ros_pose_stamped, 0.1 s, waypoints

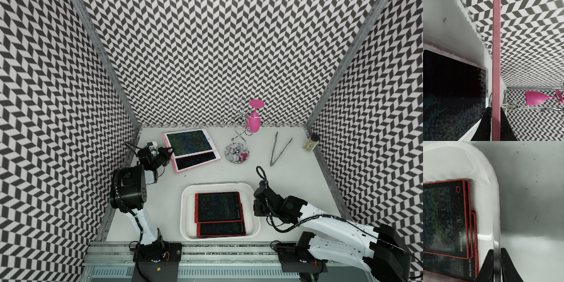R 172 -131 73, 36 23 -91, 4 -97 -23, 8. L 476 288 114, 82 -52 -23, 8 -29 95, 6. Camera -108 69 910, 63 1 -78, 0 -100 -1
right_pose: {position: {x: 0.1718, y: -0.1314, z: 0.0734}, orientation: {x: -0.976, y: 0.001, z: -0.183, w: 0.119}}
right_gripper: {position: 0.0076}
left_pose: {position: {x: 0.4755, y: 0.2878, z: 0.1144}, orientation: {x: 0.722, y: 0.305, z: 0.352, w: 0.511}}
left_gripper: {position: 0.0063}

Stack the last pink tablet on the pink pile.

right_pose: {position: {x: 0.1666, y: -0.1382, z: 0.0663}, orientation: {x: -0.980, y: 0.001, z: -0.169, w: 0.103}}
right_gripper: {position: 0.0000}
left_pose: {position: {x: 0.4596, y: 0.2745, z: 0.0973}, orientation: {x: 0.728, y: 0.293, z: 0.312, w: 0.535}}
left_gripper: {position: 0.0000}
